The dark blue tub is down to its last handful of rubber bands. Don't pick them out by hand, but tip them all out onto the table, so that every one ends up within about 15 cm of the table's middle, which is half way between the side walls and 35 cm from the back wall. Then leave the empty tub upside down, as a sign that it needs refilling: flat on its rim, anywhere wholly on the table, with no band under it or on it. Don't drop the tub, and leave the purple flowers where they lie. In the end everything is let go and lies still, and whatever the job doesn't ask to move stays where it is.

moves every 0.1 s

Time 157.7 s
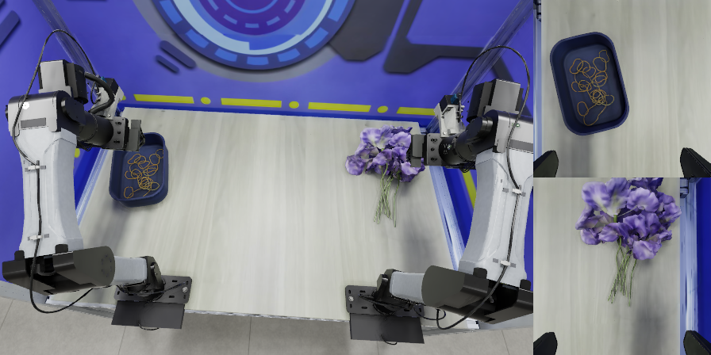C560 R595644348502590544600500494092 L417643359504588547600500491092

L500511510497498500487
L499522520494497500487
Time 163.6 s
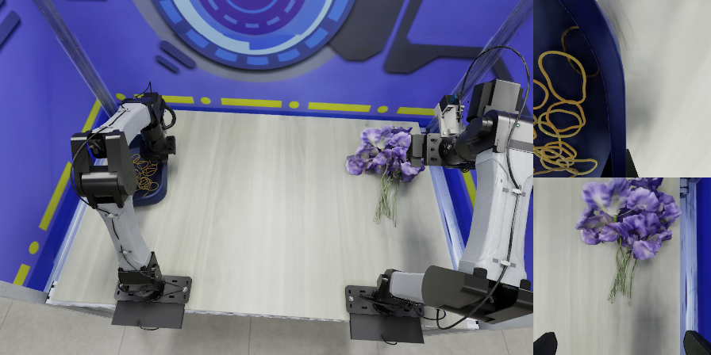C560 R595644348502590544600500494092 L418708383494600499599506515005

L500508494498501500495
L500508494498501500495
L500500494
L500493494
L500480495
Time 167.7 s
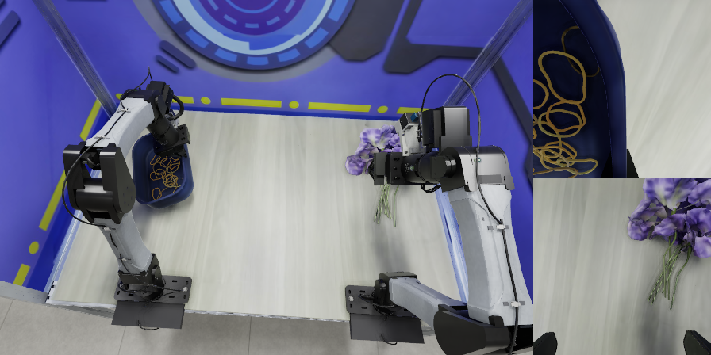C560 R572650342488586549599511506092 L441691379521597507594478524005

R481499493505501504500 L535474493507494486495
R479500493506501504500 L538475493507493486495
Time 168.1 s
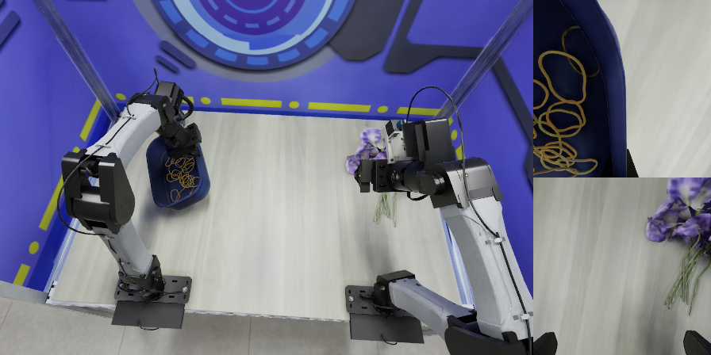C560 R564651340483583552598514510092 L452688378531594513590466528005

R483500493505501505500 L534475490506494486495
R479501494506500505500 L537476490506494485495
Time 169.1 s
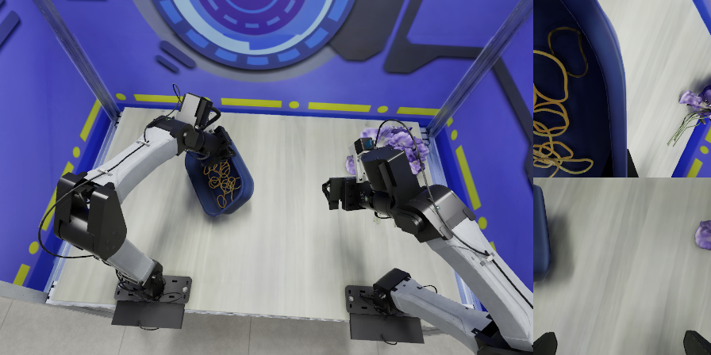C560 R544657335467574559594524522092 L480681373553579530573439532005

R475506493507497508500 L540476485506494482495
R473509492508497510500 L540476483505493480495
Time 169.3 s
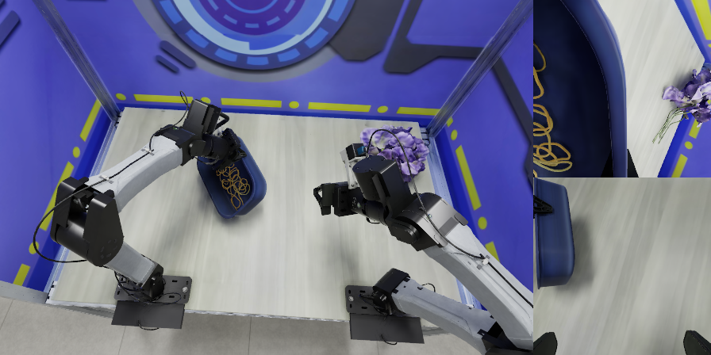C560 R539659334461570560592528527092 L488679371560573534566432531005

R471511493509496511500 L537477484505491480495
R479510493507497509500 L527481486503492483495
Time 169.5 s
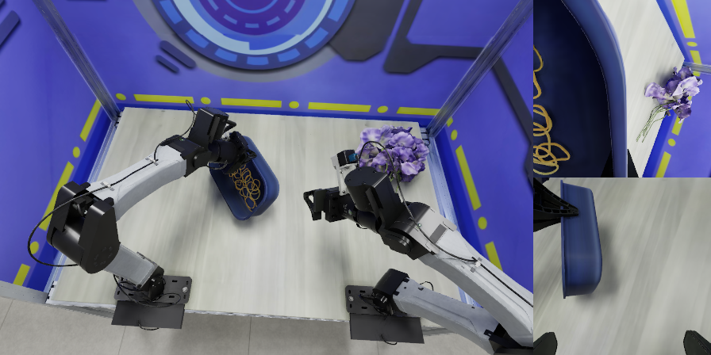C560 R533662333455565562589532532092 L496677369565566538558425530005

R483511495507497509500 L520481487503492484495
R485509498508496510500 L514481491504492484495
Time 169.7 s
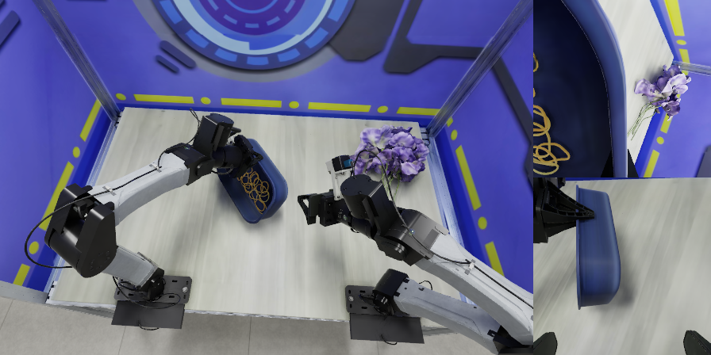C560 R530664333450559563587535535092 L500676367569561540552420531005

R486510497507496509500 L512479491505492485495
R489508496505496506500 L508480492504494487495
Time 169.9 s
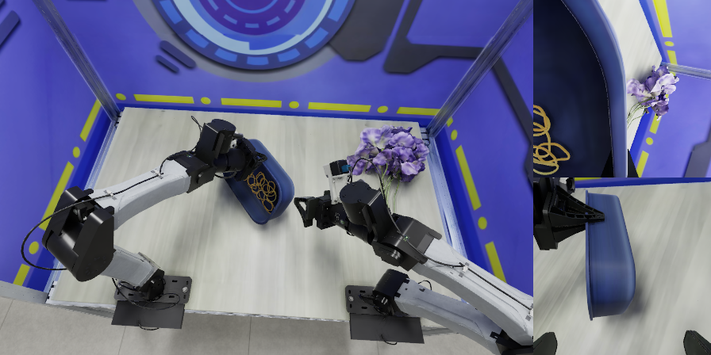C560 R528666333447555564585537538092 L502675366571555544546417532005

R491506496505495506500 L503483494503496491495
R493504497505495506500 L499483497503497494495
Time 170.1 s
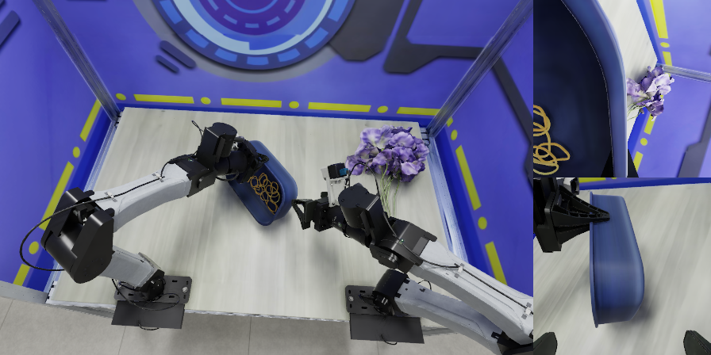C560 R526668333445552565583539540092 L503675366571554545543416533005

R494503497505494506500 L498483497503498495495
R494503497505494505500 L498482497504500495495
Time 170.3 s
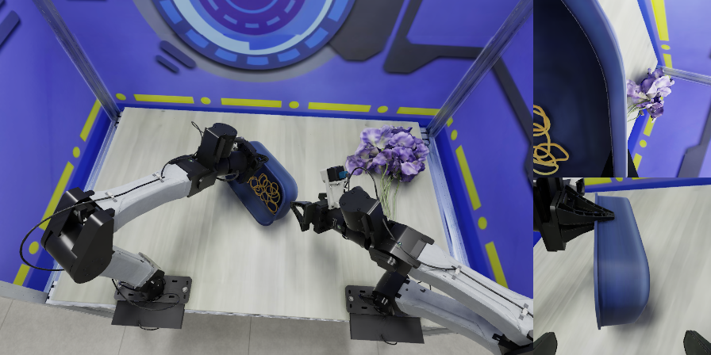C560 R525670333442549565581540543092 L503676366571554546542416535005

R494503497505494505500 L499482497505500496495
R495503498505495505500 L499481497505501496495
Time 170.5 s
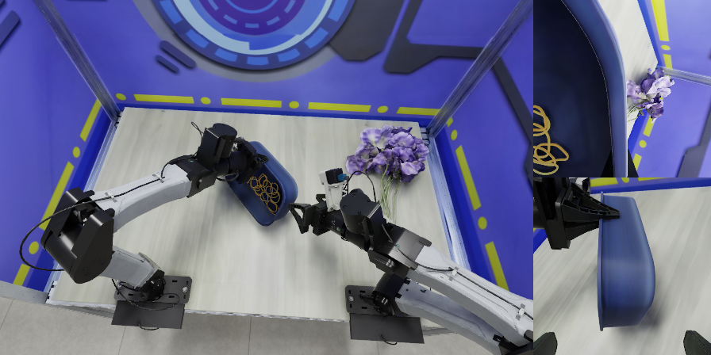C560 R524671333439546564579541546092 L503676366570554546542416535005

R496502499504495505500 L499481497505501496495
R498499499503496503500 L499481497505501496495
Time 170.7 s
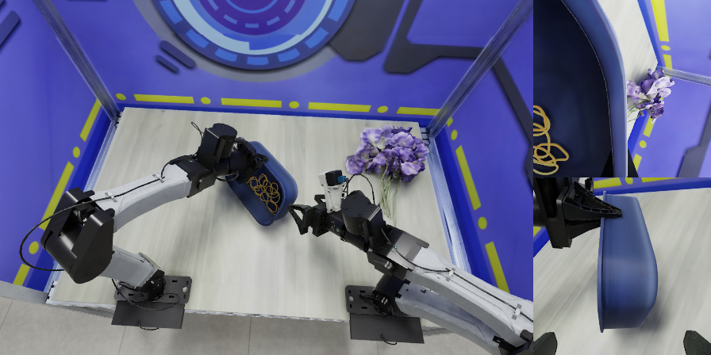C560 R524673333437544564578542547092 L503676366570554546542416535005

R498496498503497502500 L499481497505501496495
R498494498503498502500 L499481497505501496495
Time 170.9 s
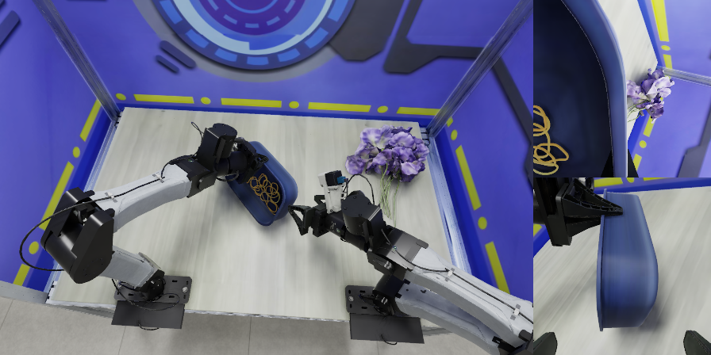C560 R524673333437544563577542548092 L503676366570554546542416535005

R499493499503498502500 L499481497505501496495
R500493499502499502500 L499481497505501496495
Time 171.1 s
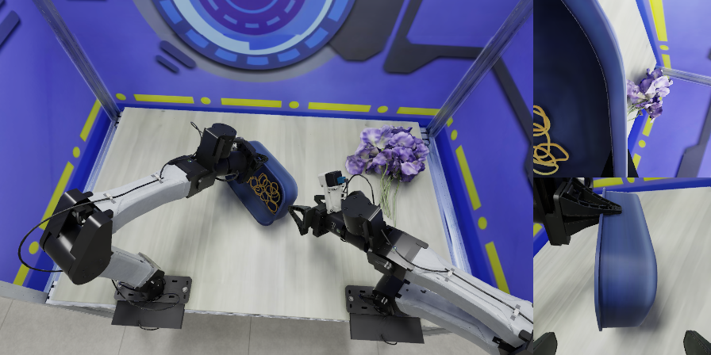C560 R524673333436544563577542548092 L503674366571553547541415534005

R499493499502499502500 L500484497504501496495
R499493499502499502500 L500492498502501498495
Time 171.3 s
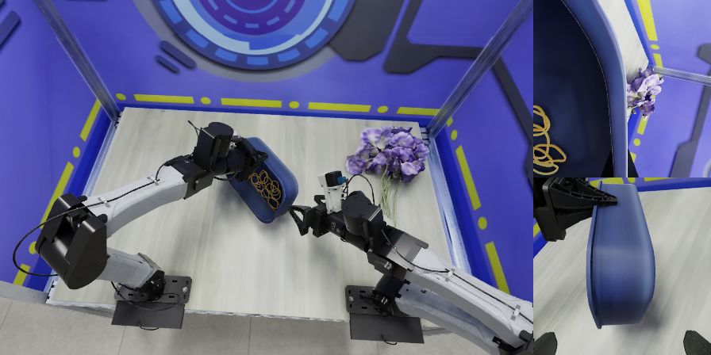C560 R524673332436544563577542548092 L503671366572550548539413531005

R499494499502499502500
R499494499502499502500
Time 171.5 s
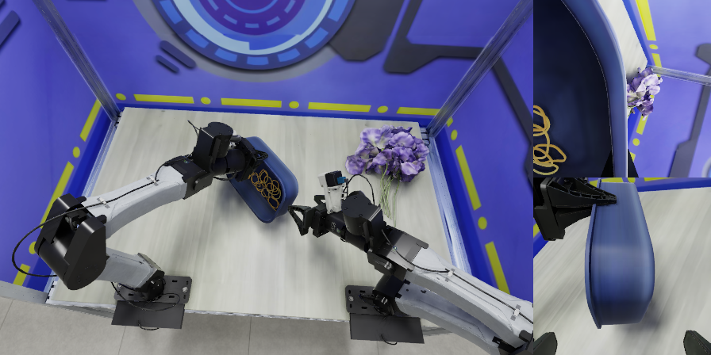C560 R524673332436544563577542548092 L503671366572550548539413531005

R499494499502499502500
R499494500
R499494500
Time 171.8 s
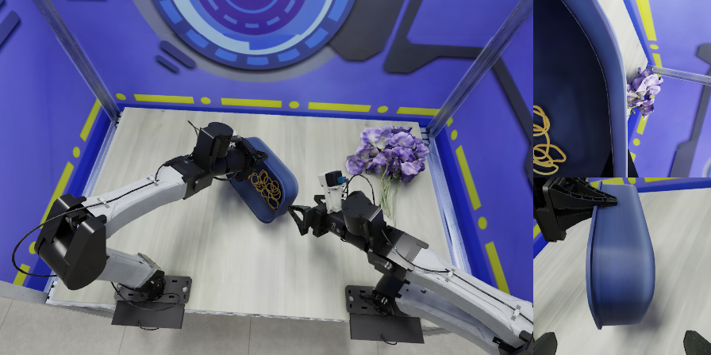C560 R524672333436543563577542548092 L502671366572550548539413531005

R499495499
R500495499
R500495499
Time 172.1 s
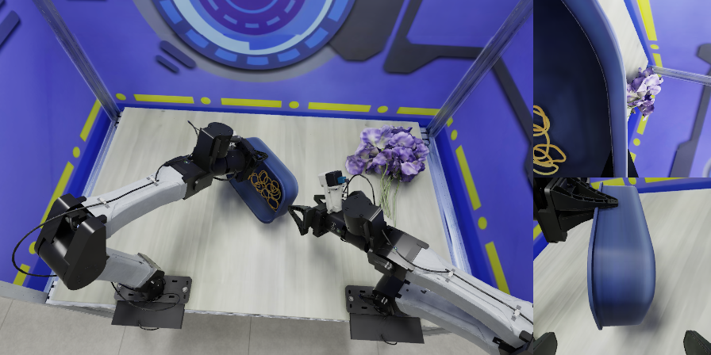C560 R524672332436543563576542549092 L502671366572550548539413531005

R500496499
R499496500
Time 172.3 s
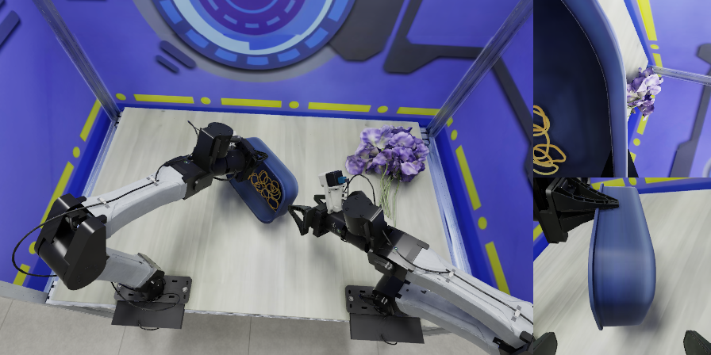C560 R524672332436543563576542549092 L502671365572550548539413531005

R499496500
R499497499
R499497499
R500497500
R500497500
R499496500
R499496500
R499496500
R491502509500499502500
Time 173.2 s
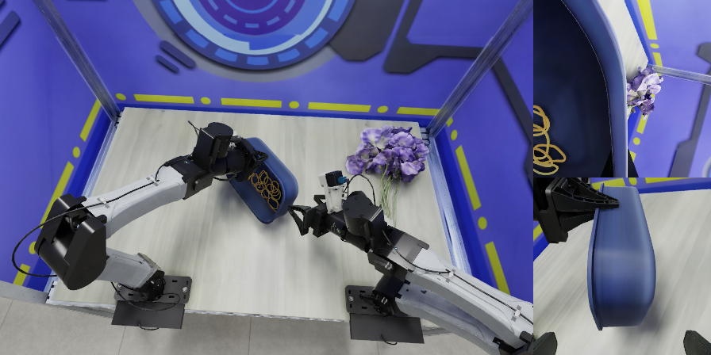C560 R523671333435542564576543549092 L503671365572550548539413531005

R485506517499499503500
R485511516498498502500
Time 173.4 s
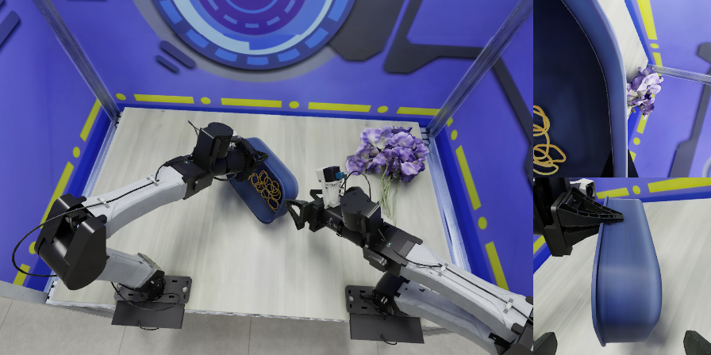C560 R521672336434540564575544549092 L503671365572550548539413531005

R486515512497498500500
R487509510
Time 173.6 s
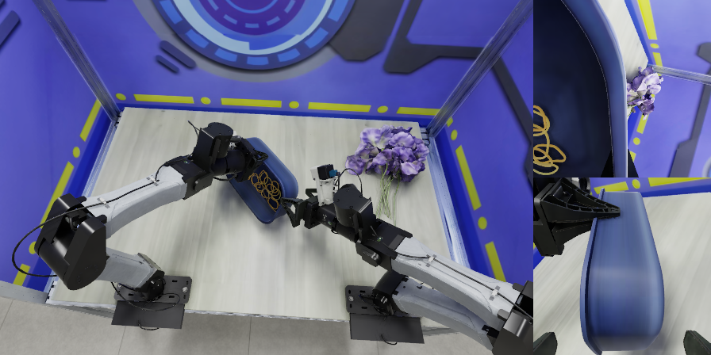C560 R518674338434541563574545550092 L503671365572550548539413531005

R488508510
R491506509
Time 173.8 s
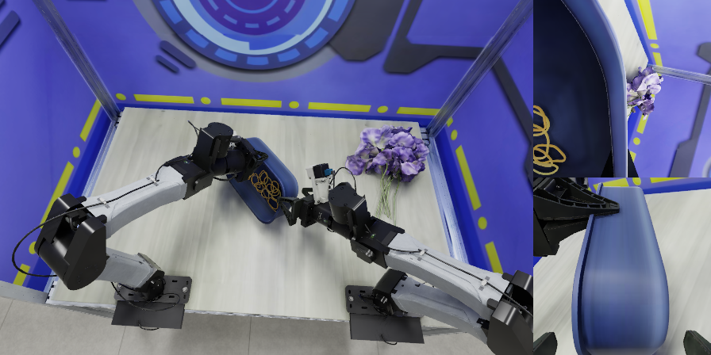C560 R517677340434542562575545549092 L503671365572550548539413531005

R494502506
R494499506
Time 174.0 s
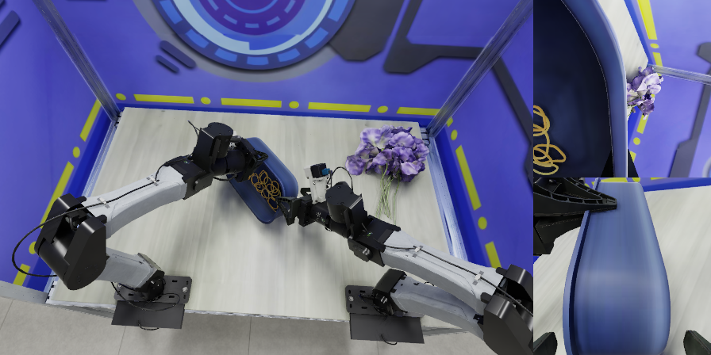C560 R516678341434542562575545549092 L503671365572550548539413531005

R493498506
R493498507
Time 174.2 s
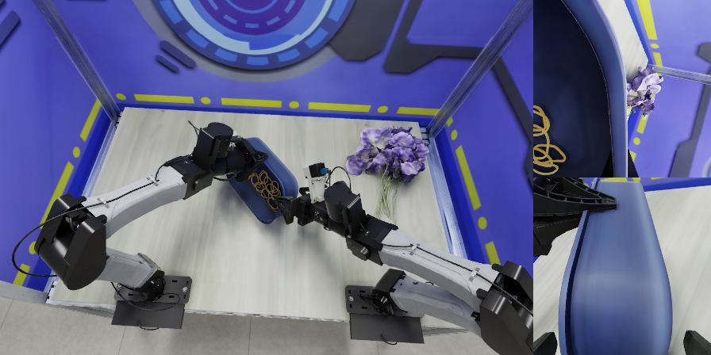C560 R515679341434542562575545549092 L503671365572550548539413531005

R493497507
R493495507
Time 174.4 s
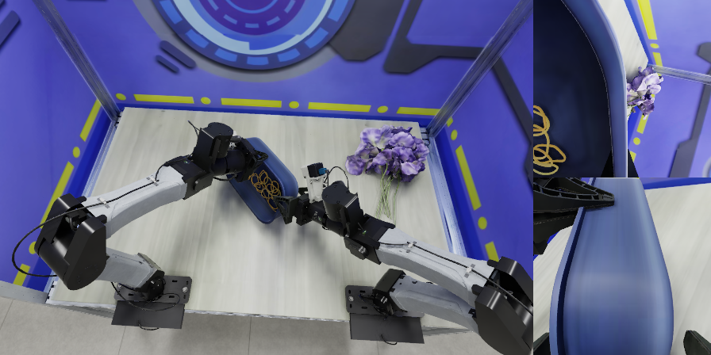C560 R515680342434543562575545549092 L503671365572550548539413531005

R493494507
R494492506501500502460
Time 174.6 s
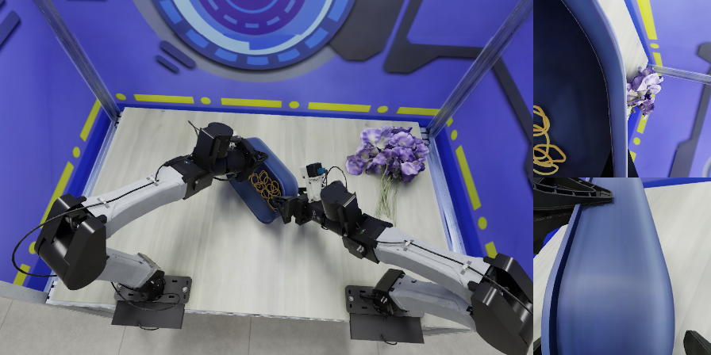C560 R514681342434543561575545549082 L503671365572550548539413531005

R495490505501500502460
R495488505502500502479
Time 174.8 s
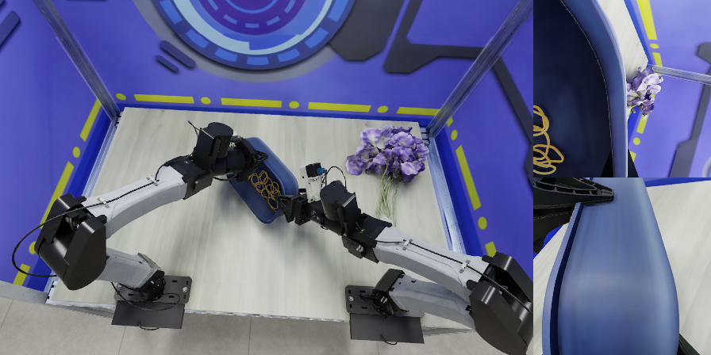C560 R514681342434543561575545549068 L503671365572550548539413531005

R496489505502500502483
R496489505502501502483
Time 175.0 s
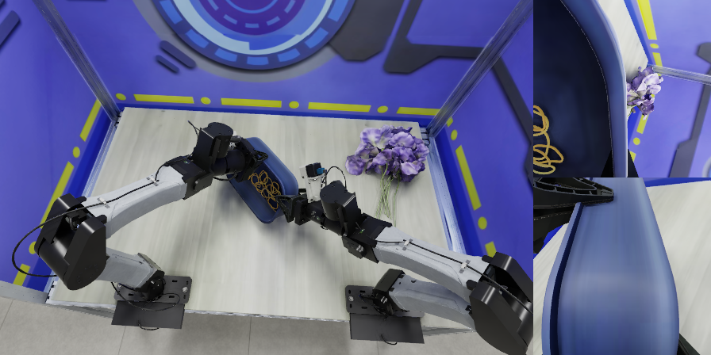C560 R514681342434543561575545549068 L503671365572550548539413531005

R496489505502501502483
R496489505 L500500500500500500519
R496489505 L500500500500500500519
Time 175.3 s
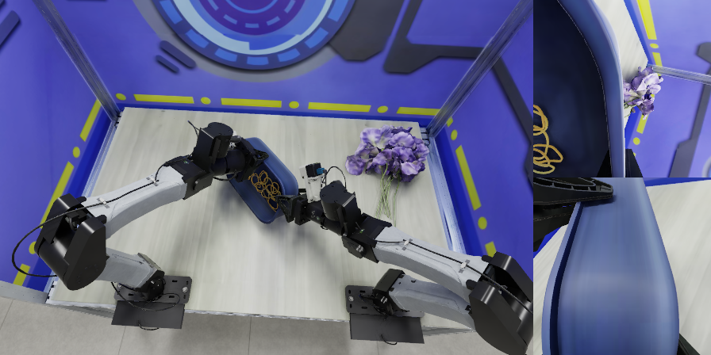C560 R514681342434544561575545549068 L503671365573550548539413531016

R496489505 L500500500500500500514
R497486505502501503490 L500502501
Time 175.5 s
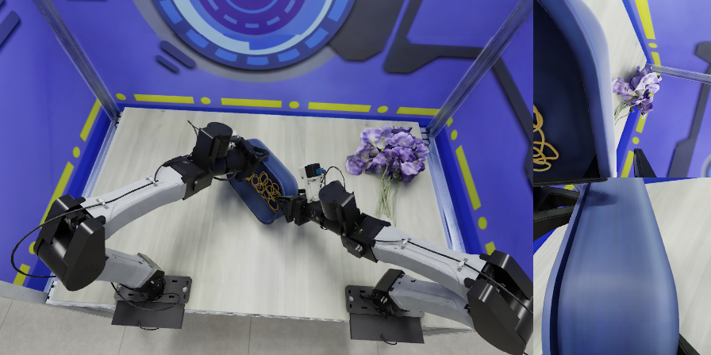C560 R514682342434545561575545549068 L503670365573549548539413530023

R497485505502501503490 L500502501
R497485505502500503490 L500502501
R496485504503500503490 L500502501
R496484504503500503490 L500502500
R496485504503500503490 L500502500
R496484504503500503490 L500502501
R496484504503500503490 L500502501
R496484504503500503490 L500502501
R496484504503500503490 L500502500
R496484504503500503490 L500502500
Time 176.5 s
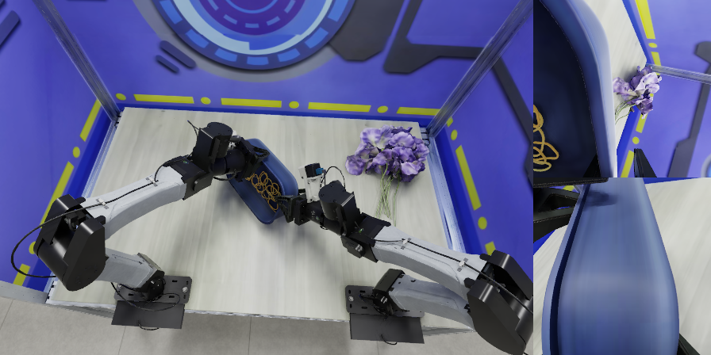C560 R514681342434544561575545549068 L503670365573549548539413530023

R496486504503500503490 L500502500
R497490503 L500502501
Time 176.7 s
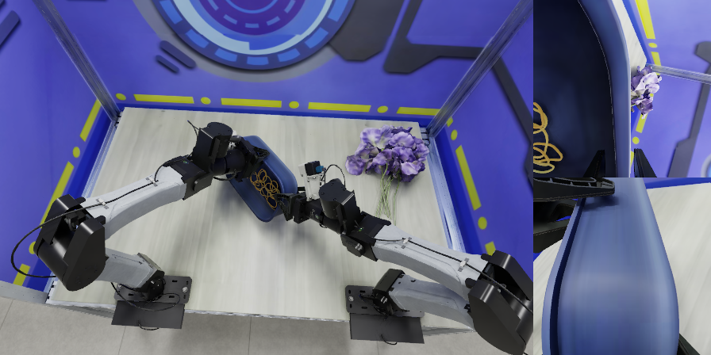C560 R513680343434543561574545549068 L503670365573549548539413530023

R499494501 L500502501
R499495501 L500502501
R499495501 L500502500
R499495501 L500502500
R499495501 L500502500
R499495501 L500502501
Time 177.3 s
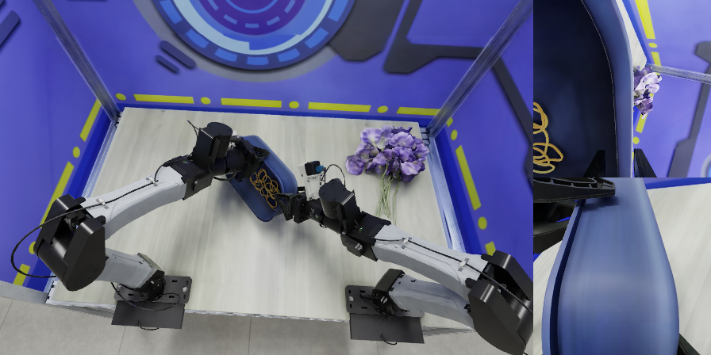C560 R513680343433543561574545549068 L503670365573549548539413530023

R499495501 L500502501
R499496501 L500502501
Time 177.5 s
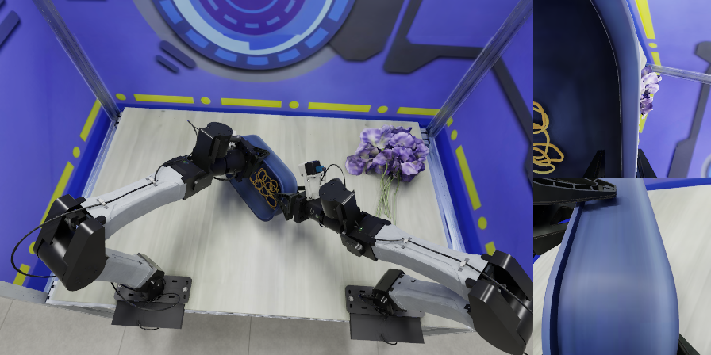C560 R513679343433542561574545549068 L503670365573549548539413530023

R500496501 L500502500
R500497501 L500502500
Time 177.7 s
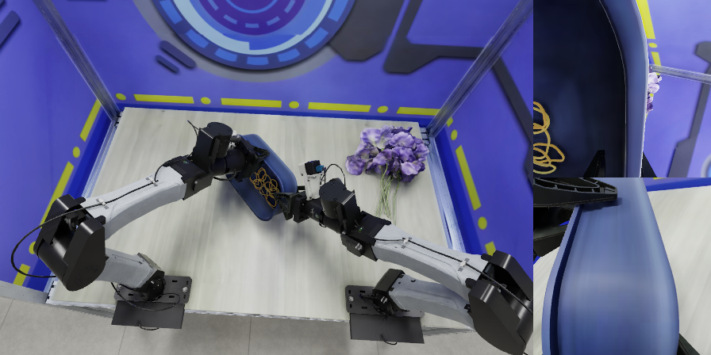C560 R513679343433542561574545550068 L503670365573549548539413530023

R500498500 L500502500
L500502501
R500498500 L500502501
L500502500
hold
R500498500501500499490 L489494493500500500505
R500498500 L478487486500500501505
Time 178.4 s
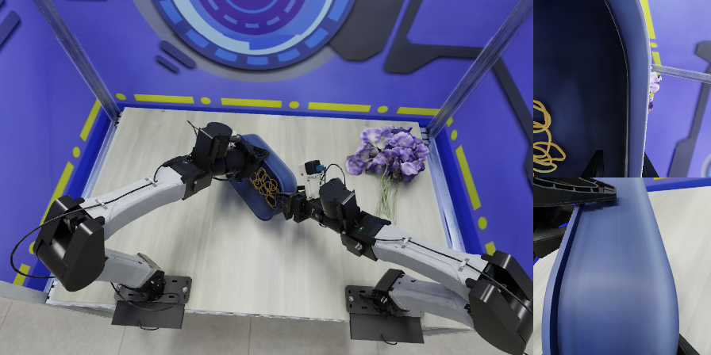C560 R513679343433542562574545550068 L501670364573550547539413531026

R500498501502499498490 L470480479
R501500501502499498490 L478483485
